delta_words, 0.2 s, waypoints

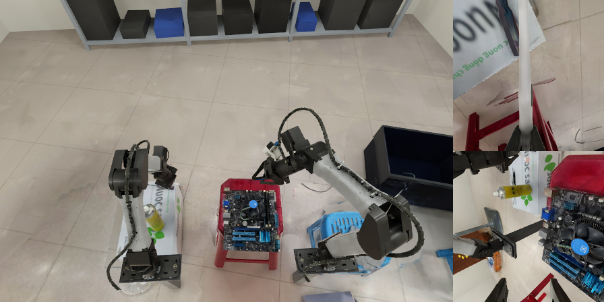R 97 766 402, -72 69 -3, 69 72 2, 40. L -282 1057 548, 10 97 21, 41 -23 88, 9. Camera 1423, -2 83 56, 100 2 0

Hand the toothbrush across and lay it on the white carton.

R tipaway 0 close 1 L left 38 down 46 near 16 tipnear 8 ccw 8 tipleft 3 close 7
